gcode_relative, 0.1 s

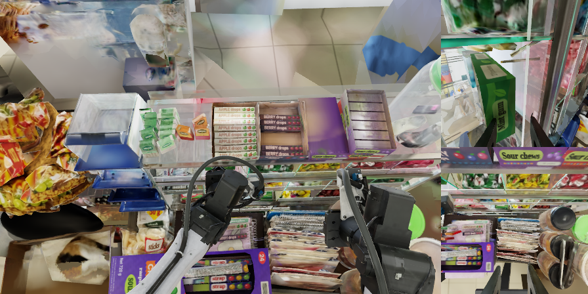R 276 -258 460, 50 0 -87, 0 -100 0, 26. L 430 -12 316, 76 -3 -65, -65 0 -76, 34. Camera 140 -11 1132, 41 -1 -91, -3 -100 -1

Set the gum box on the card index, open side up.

T1 G91 G1 X0.0 Y0.0 Z0.0 A0.0 B0.0 C0.0 S26.7
T2 G91 G1 X0.0 Y-0.5 Z-0.2 A0.0 B0.2 C0.0 S34.7
